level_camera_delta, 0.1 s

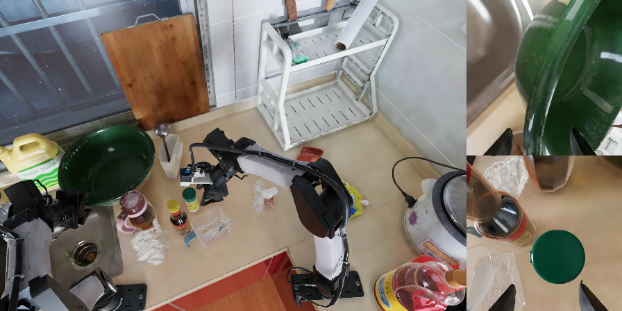R -109 778 371, -59 78 -20, -22 8 97, 56. L -448 759 343, 12 76 64, 12 -65 75, 50. Camera 875, -1 83 55, 100 1 0

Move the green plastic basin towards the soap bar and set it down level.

R501472509506502505501 L501504500498500500499
